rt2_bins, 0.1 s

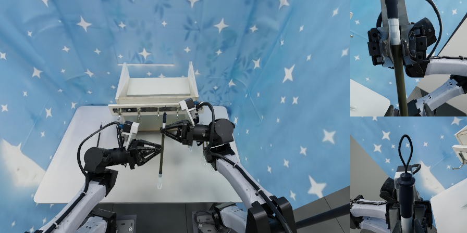R 226 -11 374, 4 99 13, 79 5 -61, 11. L 183 15 328, 7 -99 15, -84 3 54, 28. Camera -120 -27 849, 65 -4 -76, -5 -100 1

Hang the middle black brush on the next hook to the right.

0 132 130 126 132 122 113 255 137 140 123 131 131 141 177
